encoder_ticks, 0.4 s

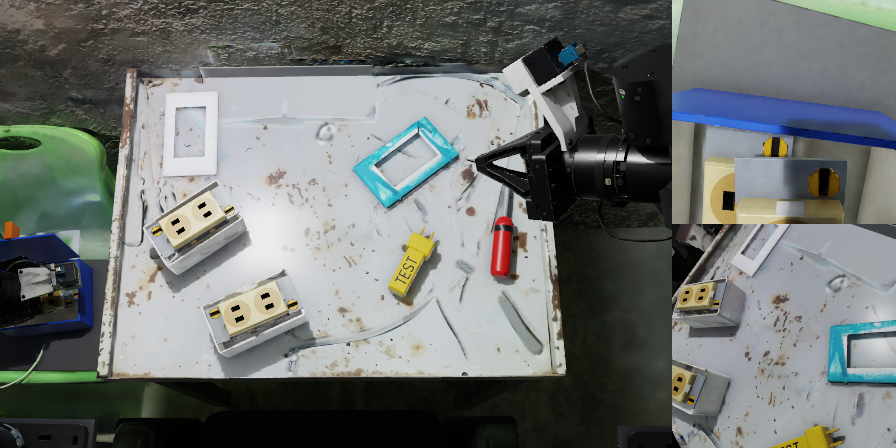R joints 31 79 55 -19 -30 11, 280 -132 844, 27 76 -58, 63 -60 -49, 0. L joints 35 172 71 7 16 112, 255 520 330, 10 -26 -96, -97 -23 -4, 39. Camera -1 -8 1504, 31 4 -95, 1 -100 -3
2404,2942,2674,1827,1701,2179,0,2442,4002,2855,2125,2230,3320,39

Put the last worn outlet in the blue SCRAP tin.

2404,2942,2674,1827,1701,2179,0,2442,3986,2859,2089,2214,3311,28
